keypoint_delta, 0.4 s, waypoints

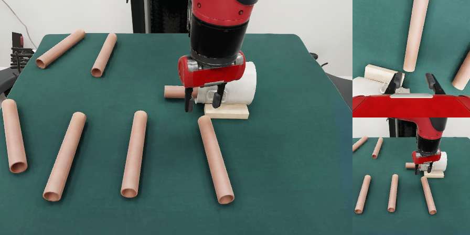R 67 340 402, 0 100 0, -96 0 -29, 41. Camera 404, 2 68 73, 100 -3 0

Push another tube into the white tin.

R504512492498500489502500511
